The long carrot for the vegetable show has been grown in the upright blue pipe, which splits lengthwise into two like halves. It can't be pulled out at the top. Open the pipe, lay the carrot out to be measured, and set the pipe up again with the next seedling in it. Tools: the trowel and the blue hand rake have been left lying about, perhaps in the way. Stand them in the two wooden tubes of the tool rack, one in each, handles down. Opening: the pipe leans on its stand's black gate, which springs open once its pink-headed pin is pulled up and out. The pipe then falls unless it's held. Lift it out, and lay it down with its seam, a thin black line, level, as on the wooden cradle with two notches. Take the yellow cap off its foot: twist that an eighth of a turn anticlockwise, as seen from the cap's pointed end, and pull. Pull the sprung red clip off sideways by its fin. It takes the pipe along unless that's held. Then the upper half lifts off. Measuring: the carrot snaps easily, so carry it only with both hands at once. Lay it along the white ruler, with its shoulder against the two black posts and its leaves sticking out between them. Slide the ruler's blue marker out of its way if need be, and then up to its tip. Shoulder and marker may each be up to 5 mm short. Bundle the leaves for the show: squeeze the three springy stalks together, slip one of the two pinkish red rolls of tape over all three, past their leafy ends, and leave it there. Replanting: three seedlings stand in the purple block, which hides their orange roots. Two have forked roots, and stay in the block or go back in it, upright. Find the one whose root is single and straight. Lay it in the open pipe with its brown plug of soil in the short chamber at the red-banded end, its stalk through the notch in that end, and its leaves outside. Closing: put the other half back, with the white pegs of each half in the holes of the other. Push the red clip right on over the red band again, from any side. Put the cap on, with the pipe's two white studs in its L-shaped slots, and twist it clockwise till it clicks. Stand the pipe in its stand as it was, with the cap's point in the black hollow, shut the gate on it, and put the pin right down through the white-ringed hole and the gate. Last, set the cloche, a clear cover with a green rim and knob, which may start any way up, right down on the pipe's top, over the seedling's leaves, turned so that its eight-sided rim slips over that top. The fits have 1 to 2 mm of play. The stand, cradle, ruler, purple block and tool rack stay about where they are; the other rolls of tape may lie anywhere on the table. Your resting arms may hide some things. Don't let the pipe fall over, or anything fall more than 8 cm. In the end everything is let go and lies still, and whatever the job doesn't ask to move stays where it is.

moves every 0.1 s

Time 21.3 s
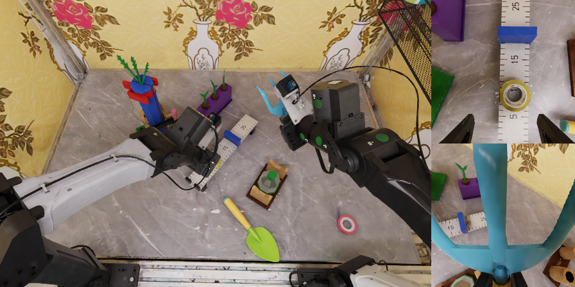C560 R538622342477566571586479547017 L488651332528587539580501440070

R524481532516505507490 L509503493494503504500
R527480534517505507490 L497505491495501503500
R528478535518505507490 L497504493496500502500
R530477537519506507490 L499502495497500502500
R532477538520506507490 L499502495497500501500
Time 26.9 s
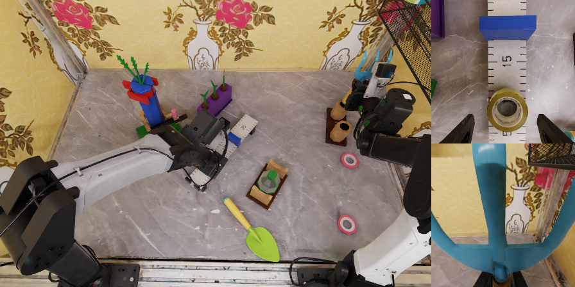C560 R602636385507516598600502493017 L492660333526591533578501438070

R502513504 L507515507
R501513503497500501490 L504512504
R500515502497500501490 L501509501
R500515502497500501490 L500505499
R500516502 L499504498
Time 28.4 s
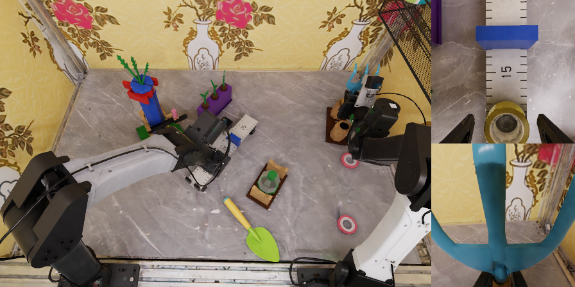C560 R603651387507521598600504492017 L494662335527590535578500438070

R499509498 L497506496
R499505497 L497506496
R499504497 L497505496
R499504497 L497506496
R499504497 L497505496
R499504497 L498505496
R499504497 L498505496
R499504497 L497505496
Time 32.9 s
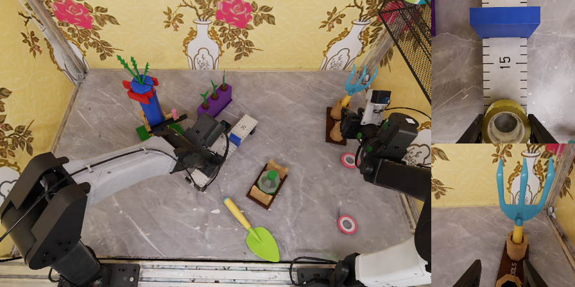C560 R595645364500534594600506498044 L492663332526591531578500438048

R475502466491492498500 L473474502501494500490
R472503463491492497500 L469474508505492497490
R471503459490492496500 L466481508505492497490
R471504457489492496500 L468490507505492497490
R479504467491494497500 L479493508504495498490
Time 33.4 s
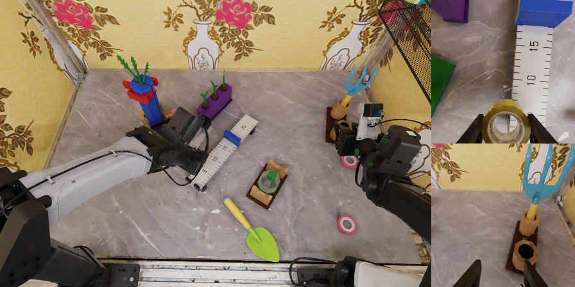C560 R586645350494542590600502505044 L480658332525590535584498445048

R480507466490495496500 L480493508504495498490
R479511462488496496500 L478493509505495497490
R476511455487495495500 L470494507505494497490
R483507466490497496500 L478493507505496498490
R483510466489496496500 L484497508505498498490
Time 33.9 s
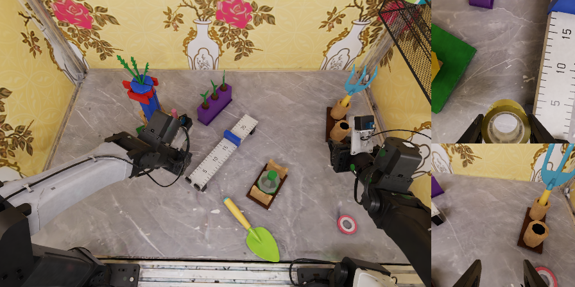C560 R578645338492551586599499510044 L469659333524589537588496452048

R480514463488495495500 L486503508506500499490
R475513456487493495500 L483510506505500499490
R481509465490495496500 L485505508505499499490
R481512465489495496500 L489505509506500499490
R479516462488495495500 L490507509506500500490
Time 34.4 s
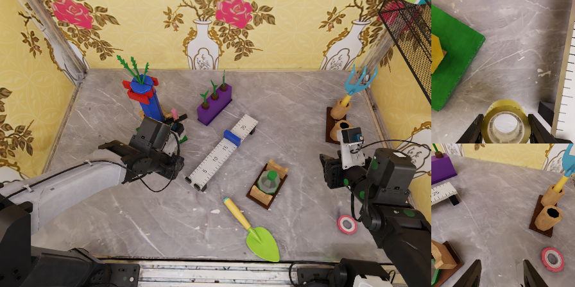C560 R571646327489558581599496517044 L463665332524589538588496453048

R475516457488493494500 L487513507505500501490
R474514456489493493500 L488515508505500502490
R475516457488494493500 L492515510505500503490
R478518460488496493500 L495514510504500503490
R479519462488497494500 L494515507502499504490
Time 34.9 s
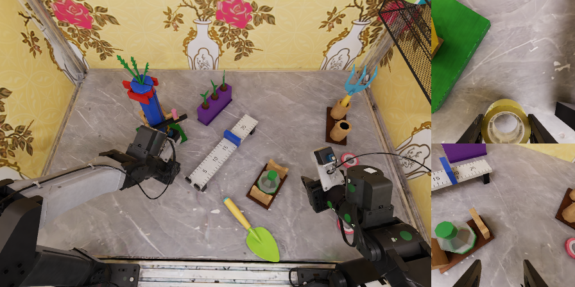C560 R555649312481567572594491534044 L460672331524589539588497453048

R479519465489498494500 L493514503500499504490
R480516468491498495500 L492513501499499504490
R479515471491498497500 L494509503500499504490
R478514474492499498500 L494506505501499504490
R475513475492498499500 L495504506501499503490
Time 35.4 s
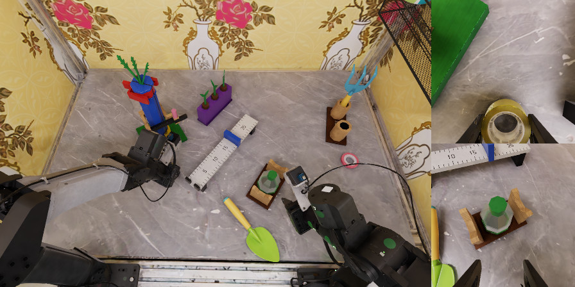C560 R541655300475576560588491547044 L459675330523590537588497453048

R482509482495500499500 L496503506501499503490
R482504486496501502500 L495503505501499503490
R478501488497501503500 L495503506501499503490
R470501486497498504500 L495502506501499503490
R465498487498498506500 L495502506502499503490
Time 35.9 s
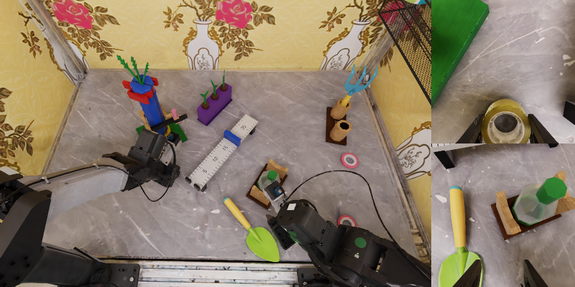C560 R531662291473582550583494555044 L459675330523590537588497453048

R468497487497498506500 L496502506502499503490
R473496488497499505500 L496502505501499503490
R479496489496499504500 L496502505501499503490
R485494493498501504500 L496502505501499503490
R487495493498500503500 L496502505501499503490
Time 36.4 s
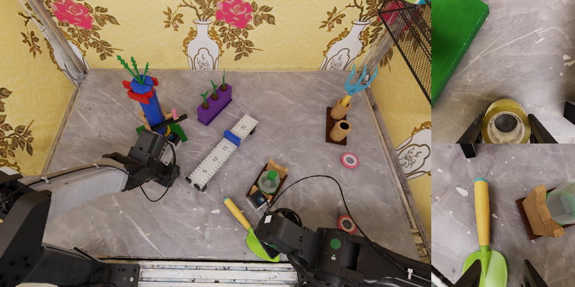C560 R524665286471585544581497558044 L459675330523590537588497453048

R488495493498499503500 L496502505501499503490
R488496493498499503500 L496502505501499503490
R488495493498499503500 L496502505501499503490
R488495493498499503500 L497500505
R488495493498499502500 L498499505
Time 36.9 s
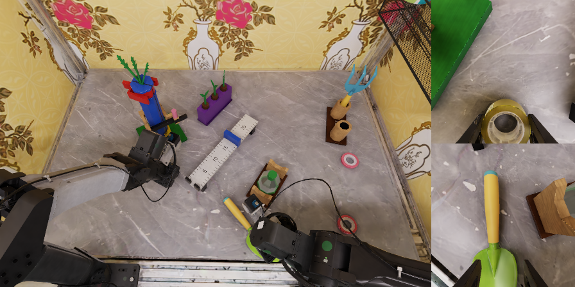C560 R521667283471587540580499560044 L458676331521590537588499453048

R488495493497499502500 L499499504
R489495494498499502500 L499499504
R491493496499499503500 L499499504
R493493498499499503500 L499499504
R494492499500500503500 L499499503
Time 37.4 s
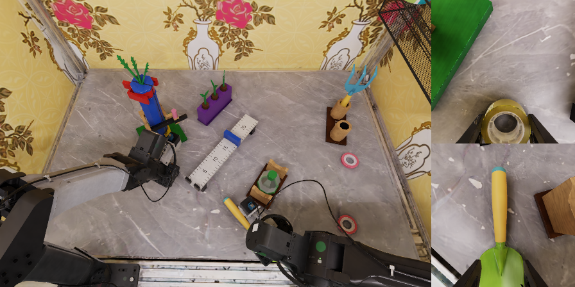C560 R520668282471588538579500561044 L458676331521590538588499453048

R495492499 L499499504
R496492500 L500499503
R496492500 L500499503
R496492500 L500499503
R495492500 L500499503
R495492500 L500499503
R496493500 L500499502
R497494499
R497494499
R497494499
R497494500
R497494500
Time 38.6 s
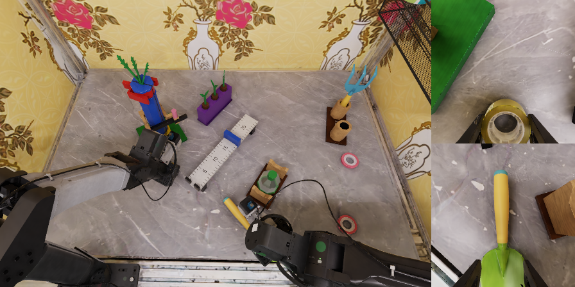C560 R519667282470587538579501561044 L458676332520590538589500454048

R498495500
R499496499
R499496499
R499496499
R500496500
R500496500
R500496500
R500497500
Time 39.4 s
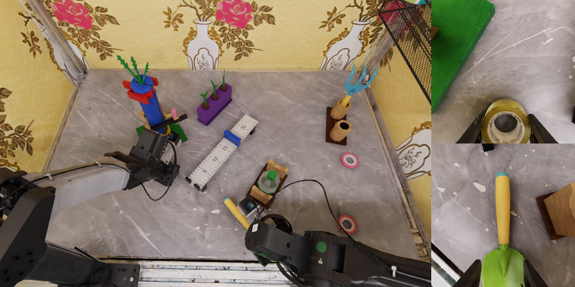C560 R518666282469587538579502561044 L458676332520590538589500454048

R500497500
R500498500
R501498500
R488505506501498505500 L500499500500500500514
R476512511503496511500 L500499500500500500513
R478513510503496510500 L500499500500500500512
R487518509502496505500 L497496495
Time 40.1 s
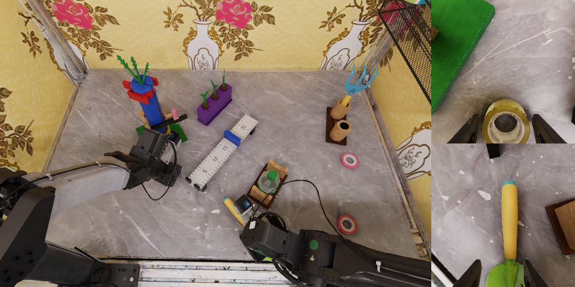C560 R514669284463585539578506562044 L458676332520590538589500454059

R490517510502497503500 L495493491
R496524512502498498500 L493480488504500499500
R504531511501499494500 L492469486508500499500
R504521508501499495500 L501466493509501499500
R503511505 L511468502507502499500
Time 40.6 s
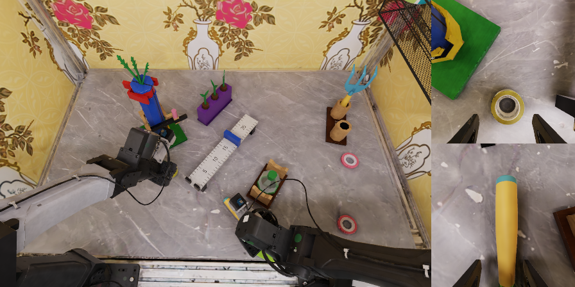C560 R513677287466586539578503562044 L457665330522586546589502454059

R501503502 L517476508505503500500
R503503501 L524476514506503499500
R504505501 L528477518507503497500
R505505501 L520487512505501498500
R505505500 L522487514505501497500
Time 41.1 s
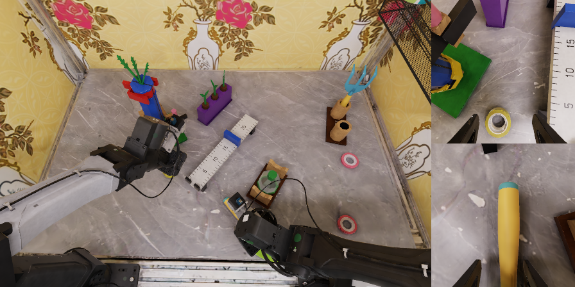C560 R512677288464585539578503563044 L465656336526582552587503450059

R506505500 L525484518507501496500
R506505500 L523485517507501496500
R506505500 L529485518507502495500
R506506500 L534487517507503495500
R506506500 L542485520507504495500
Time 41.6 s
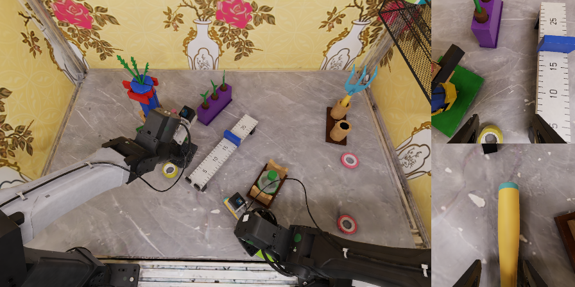C560 R512677288464585539578503563044 L475651341531578555585503447059

R506505500 L534487517507503495500
R506505500 L535491515507503495500
R506506500 L539495514506503494500
R506506500 L544498514506504494500
R506506500 L536497511505503495500
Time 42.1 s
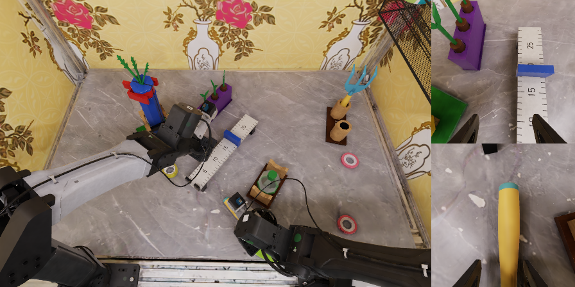C560 R512677288464585539578503563044 L489651345537574556582503442059

R506506500 L529499508505502495500
R506506500 L526500506504502495500
R506505500 L526503504503502496500
R505504500 L524504503502502496500
R502502500 L521502503502502496500
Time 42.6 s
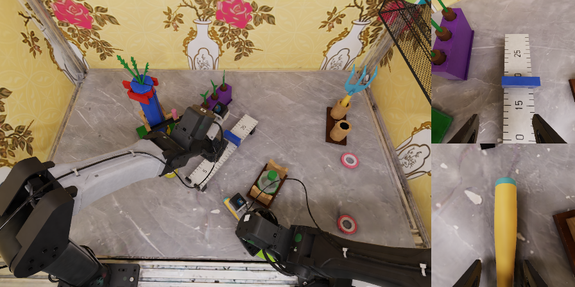C560 R513678288465585539577502563044 L496653346541572556580502440059

R502502499 L518501503502502496500
R501501499 L518500503502502496500
R501501499 L518501501502502496500
R501501500 L519501501501502496500
L518502500501502496500
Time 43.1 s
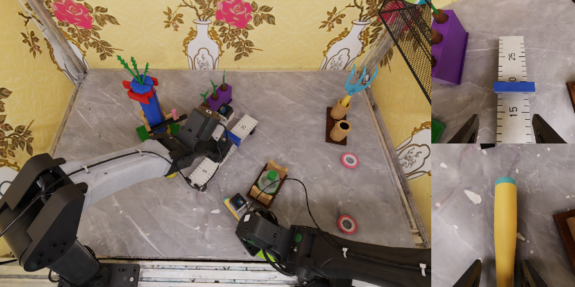C560 R513678288465585539577502563044 L499654346542572556579501439059

L515500501501502497500
L512499500501501497500
L510498501501501497500
L509499500501501497500
L509499500501501497500
L509500500501501497500
L509500500
L509499500
L509500500
L509500500
L509500500
L509500500
